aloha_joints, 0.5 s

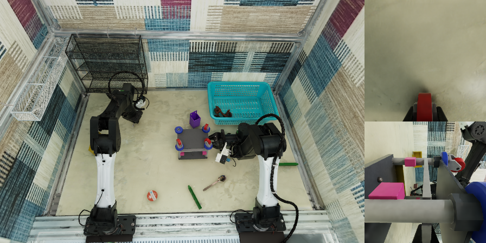R joints 6 129 47 80 -85 -94, 345 -99 81, -2 100 0, 1 0 100, 6. L joints -4 140 120 -59 5 24, 513 255 19, 16 -9 -98, -48 -88 0, 21. Camera -168 33 982, 57 -3 -82, -2 -100 1
[-0.075, 2.446, 2.088, -1.033, 0.082, 0.422, 0.23, 0.106, 2.253, 0.812, 1.389, -1.490, -1.633, 0.06]

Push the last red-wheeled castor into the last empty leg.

[-0.084, 2.349, 2.046, -1.041, 0.122, 0.429, 0.00, 0.106, 2.253, 0.812, 1.389, -1.490, -1.633, 0.00]
